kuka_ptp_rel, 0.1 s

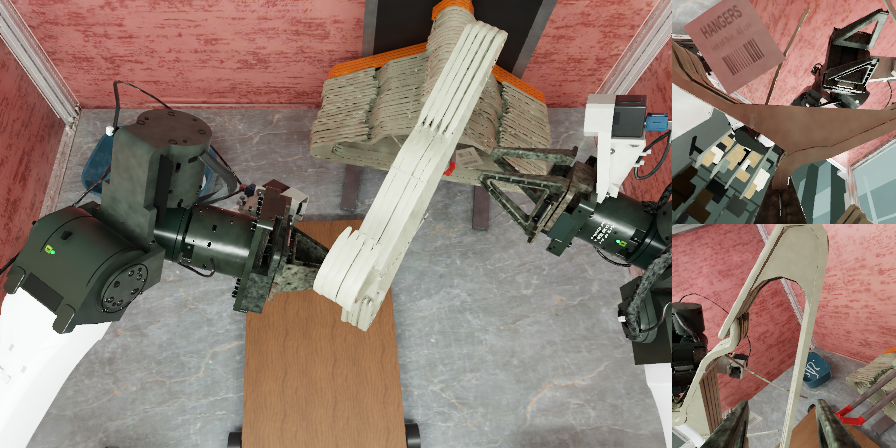R joints -1 64 74 -7 -61 28, 297 -162 466, 51 86 1, 78 -45 -43, 50. L joints -34 85 109 -56 61 -93, 188 -2 457, -17 -95 -26, 49 -30 81, 4. Camera 10 7 913, 45 -1 -89, -1 -100 1

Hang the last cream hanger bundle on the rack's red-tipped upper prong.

R: GRIP(49.3)
L: PTP_REL {A1 0.02, A2 0.07, A3 0.13, A4 -0.16, A5 -0.02, A6 0.14}
L: GRIP(0.0)
